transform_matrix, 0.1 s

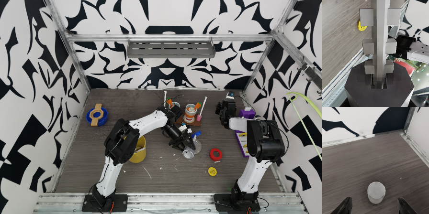R 507 -351 101, 82 -32 -47, -36 -93 2, 54. L 199 -88 142, -58 -67 -46, 1 -58 82, 48. Camera -151 59 883, 64 -1 -77, -1 -100 1
right matrix: 0.444 -0.356 0.822 0.507 -0.154 -0.934 -0.321 -0.351 0.883 0.016 -0.470 0.101; gripper: 0.054
left matrix: 0.812 0.008 -0.584 0.199 -0.473 -0.577 -0.666 -0.088 -0.342 0.817 -0.465 0.142; gripper: 0.048

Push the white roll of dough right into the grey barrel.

right matrix: 0.411 -0.380 0.829 0.508 -0.174 -0.925 -0.338 -0.349 0.895 -0.005 -0.446 0.082
left matrix: 0.647 0.384 -0.659 0.191 -0.302 -0.664 -0.684 -0.077 -0.700 0.641 -0.314 0.171; gripper: 0.005
